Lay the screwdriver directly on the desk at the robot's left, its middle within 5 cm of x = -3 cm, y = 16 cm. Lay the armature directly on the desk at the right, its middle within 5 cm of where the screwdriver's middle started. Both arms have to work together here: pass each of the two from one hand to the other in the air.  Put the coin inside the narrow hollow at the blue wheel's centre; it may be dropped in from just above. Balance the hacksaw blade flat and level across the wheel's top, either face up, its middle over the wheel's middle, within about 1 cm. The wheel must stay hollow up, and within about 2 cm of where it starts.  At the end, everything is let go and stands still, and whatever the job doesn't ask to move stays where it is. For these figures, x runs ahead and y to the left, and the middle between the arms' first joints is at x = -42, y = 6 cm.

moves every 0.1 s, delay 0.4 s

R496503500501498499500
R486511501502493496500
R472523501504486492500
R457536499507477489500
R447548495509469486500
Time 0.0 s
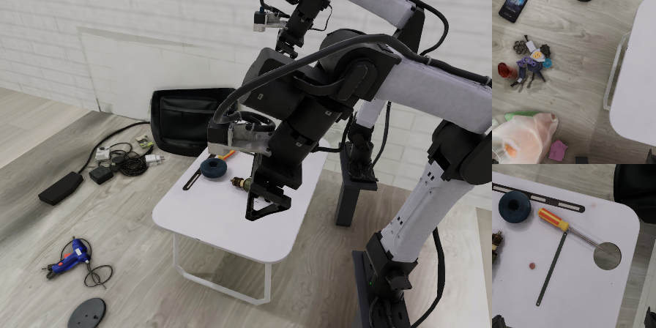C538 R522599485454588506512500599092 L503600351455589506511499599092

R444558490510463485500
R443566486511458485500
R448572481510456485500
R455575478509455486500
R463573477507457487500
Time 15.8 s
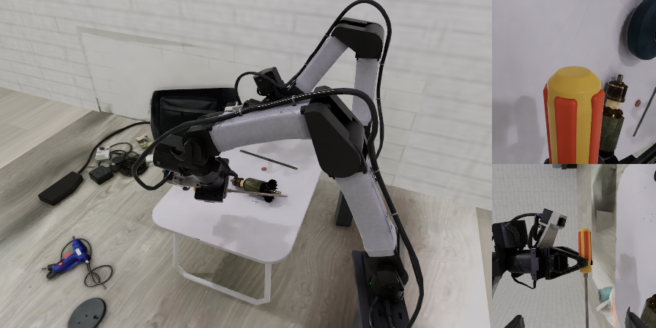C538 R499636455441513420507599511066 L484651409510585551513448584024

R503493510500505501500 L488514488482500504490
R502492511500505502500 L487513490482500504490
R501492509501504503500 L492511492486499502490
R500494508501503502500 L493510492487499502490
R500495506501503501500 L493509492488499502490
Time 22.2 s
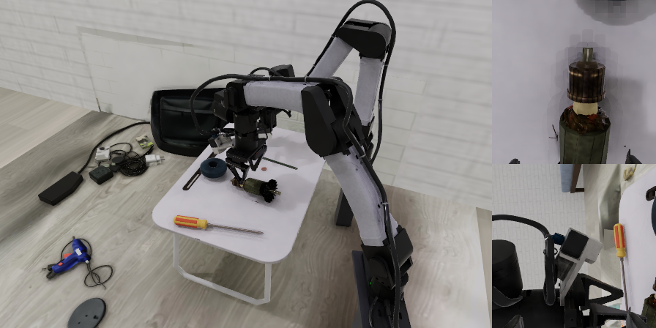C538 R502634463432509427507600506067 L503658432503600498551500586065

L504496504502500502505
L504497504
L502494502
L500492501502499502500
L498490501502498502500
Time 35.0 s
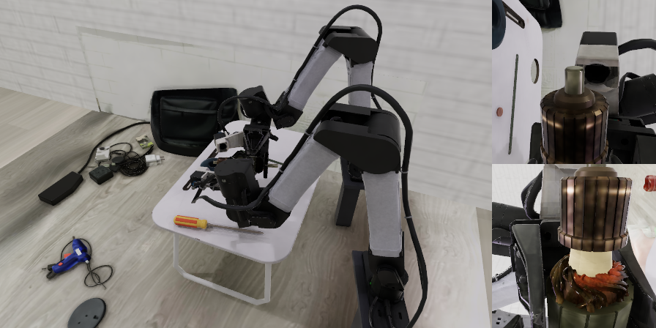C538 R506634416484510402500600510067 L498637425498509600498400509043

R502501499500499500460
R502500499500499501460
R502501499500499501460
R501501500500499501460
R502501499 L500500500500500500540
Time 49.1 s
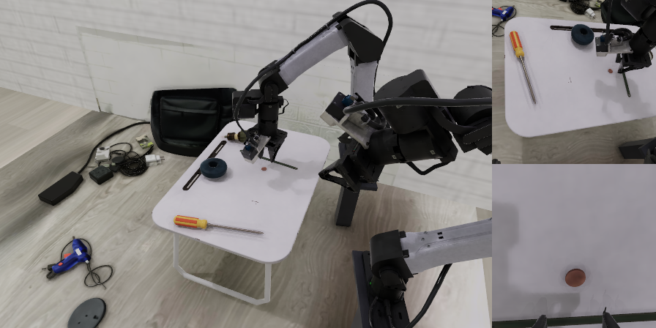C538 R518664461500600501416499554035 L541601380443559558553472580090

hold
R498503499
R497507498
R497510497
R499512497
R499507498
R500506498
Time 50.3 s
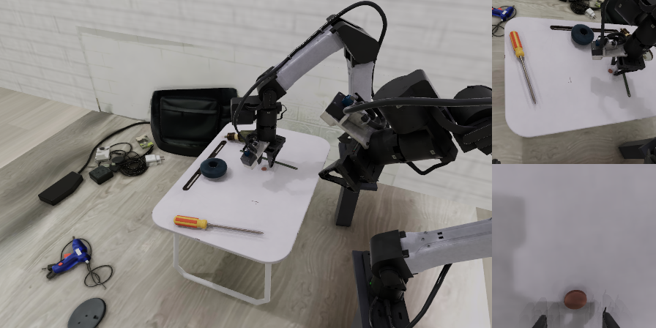C538 R517669459500600500415500553035 L541601380443559558553472580090

R500506499
R501505499
R501504500
R501504499
R501504499
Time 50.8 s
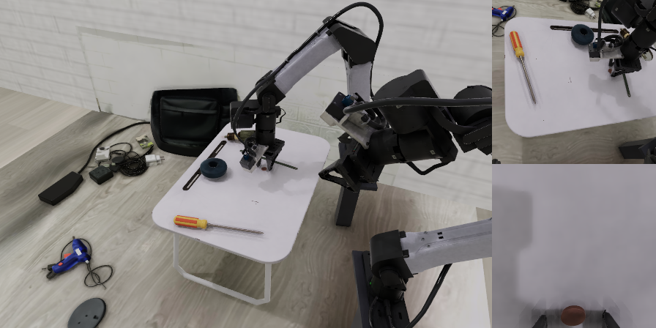C538 R517671459500600500415500552035 L541601380443559558553472580090

R501504500
R501504500
R501504500
R501504499
R501504499
R501504500
R501504500
R501504499
R501504500
R501504500
R501504500500502499466
R501504499500502499466
R504504499500502498487
R504504500500502498487
R504504500500501498487
R503498499
R502492499
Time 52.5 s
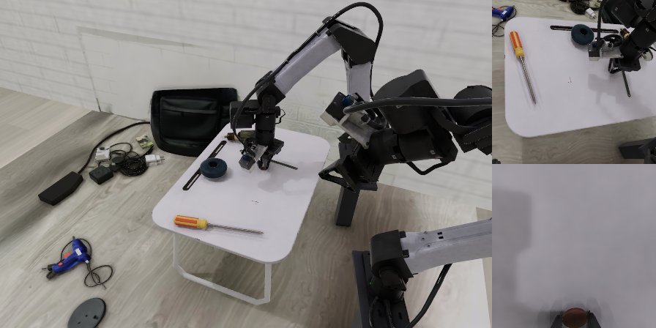C538 R516672459499600500415499553014 L541601380443559558553472580090

R493485498500504499490
R483478498500506500490
R463470497500510503490
R450465495500514506490
R445469495500517506490
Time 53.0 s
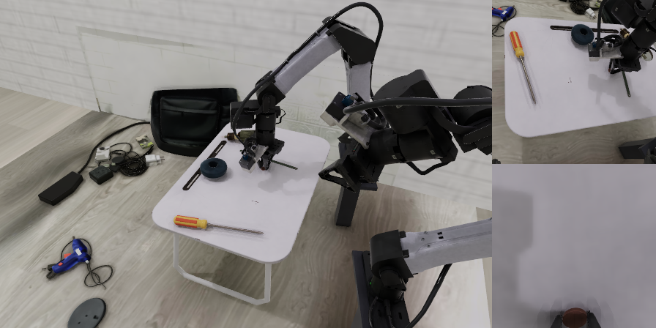C538 R517671459501600500416501554014 L541601380443559558553472580090

R447474495500518506490
R454478496500517505490
R456479496500518505490
R457480496500517505490
R460482496500516505490
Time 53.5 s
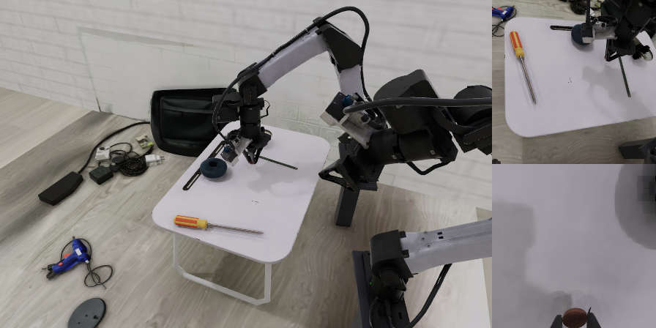C538 R506664457504600500424503565014 L541601380443559558553472580090

R471484498500512505490
R475485498500511504490
R477484498500510504490
R476485498500509505490
R479486498500507505490
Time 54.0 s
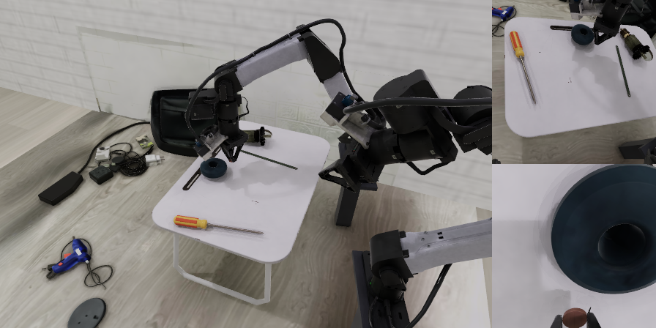C538 R491662456504600500439502579014 L541601380443559558553472580090

R481486499500506504490
R482486499500506504490
R483486499500506504490
R483486499500506504490
R485487499500505504490
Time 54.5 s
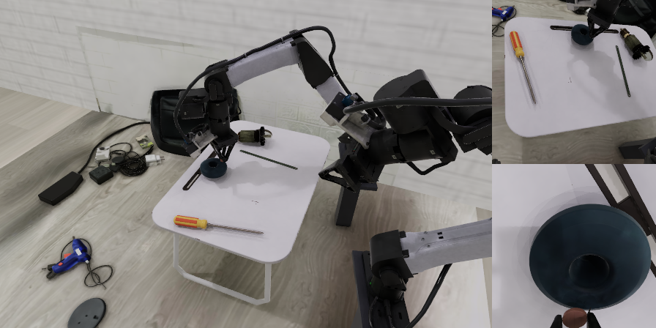C538 R485661455503600500447502585014 L541601380443559558553472580090

R487487500500503504490
R491488500501502504490
R491487500501501504490
R492487500501501504490
R492487501501500505490
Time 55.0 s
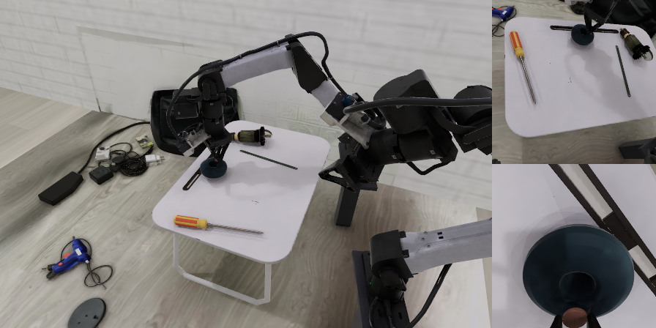C538 R482660454504600500453502588014 L541601380443559558553472580090

R493490502501500504490
R496492502
R496492502
R498495502
R499495501
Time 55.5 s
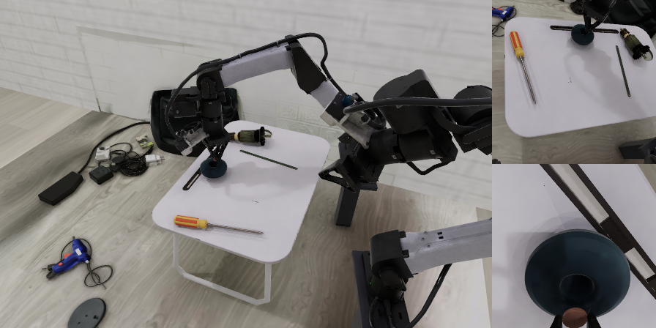C538 R480659454503600500454502589014 L541601380443559558553472580090

R499495501
R499496501
R500496500
R500496500
R500496500
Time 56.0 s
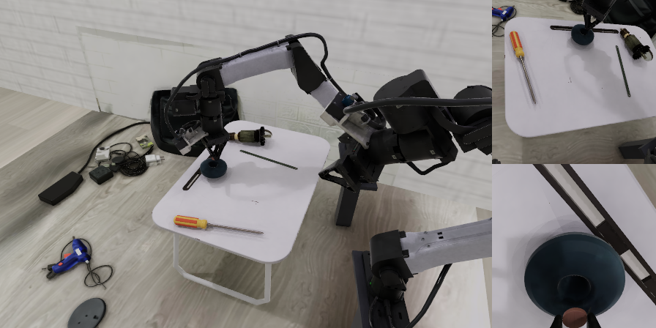C538 R480658454501600500454501589014 L541601380443559558553472580090

R500497500
R500497500
R500497500
R500497500
R500497500
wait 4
R500503500
R499505499
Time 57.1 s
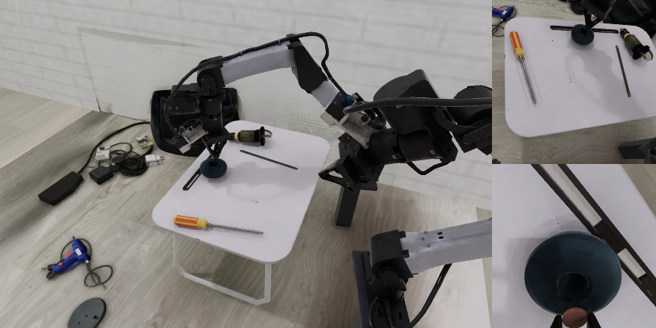C538 R479657454500600500454500589014 L541601380443559558553472580090

R499508499
R499511498
R500511498
R500513498
R501515498
R502516499
R503517499500500497490
R504517499500500496490
R505516499500500496490
R505516499500500496490
R505516499500500496490
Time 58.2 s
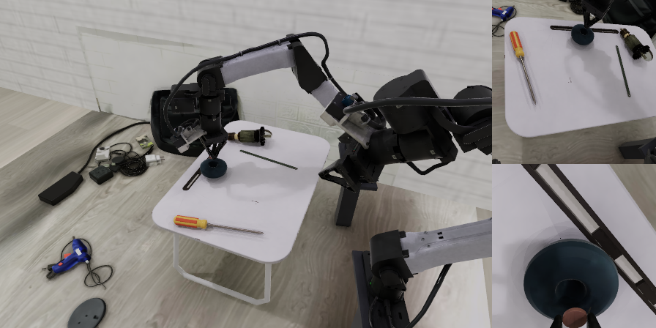C538 R478657454498600500454499589014 L541601380443559558553472580090

R505516499500500496490
R504514499500500496490
R503512500
R502511500
R502511500
R502509500
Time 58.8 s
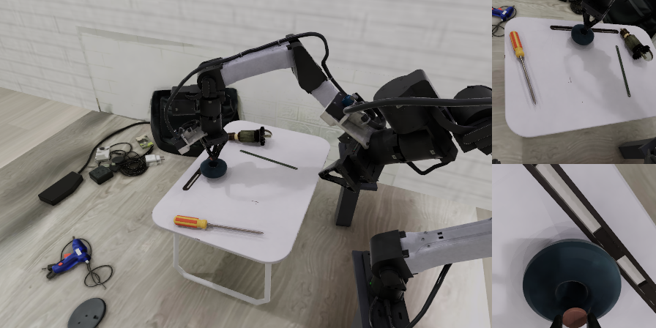C538 R478658454498600500454499589014 L541601380443559558553472580090

R501504500
hold
hold
hold
R499499500500500501516
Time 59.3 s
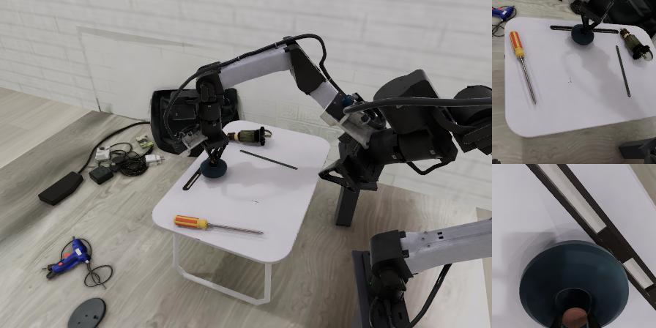C538 R479661454501600500454500589014 L541601380443559558553472580090

R499499500500500501516
R500499500500500500513
hold
hold
hold
R501493500
